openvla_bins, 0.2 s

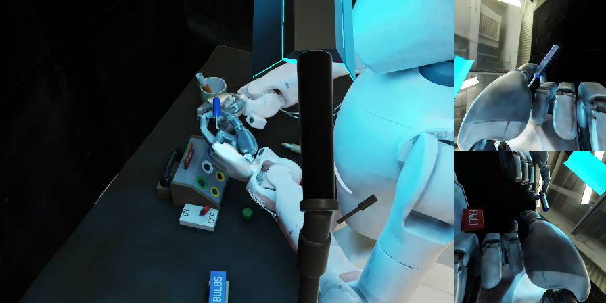R -38 -82 1158, -17 48 -86, 94 -17 -29, 21, tips -40 -86 196, -36 -111 194, -20 -80 96, 0 -81 91, 19 -87 80. L -23 -88 1027, -21 -95 22, -97 23 7, 12, tips -37 89 194, -38 112 195, -19 77 100, 2 78 95, 21 84 84. Camera 984, 0 -68 -73

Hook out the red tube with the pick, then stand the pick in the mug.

136 118 114 81 128 132 79 127 130 129 127 125 129 128 128 128 128 128 128 128 128 128 129 128 128 129 129 126 0 128 128 128 128 128 128 128 128 128 128 128 128 128 128 128
